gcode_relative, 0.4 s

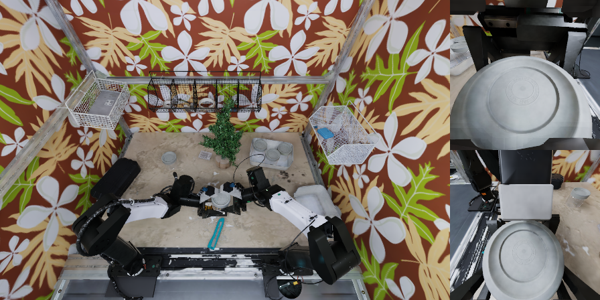R 217 -52 151, 1 87 -50, 100 -3 -2, 77. L 216 -33 122, 0 -93 -36, -100 -1 1, 75. Camera -119 -57 906, 63 0 -78, -1 -100 0

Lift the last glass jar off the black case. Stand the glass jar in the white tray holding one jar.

T1 G91 G1 X0.1 Y-0.1 Z-0.3 A-0.1 B0.1 C-0.1 S59.9
T2 G91 G1 X0.4 Y0.6 Z-0.7 A0.0 B0.0 C0.0 S90.8
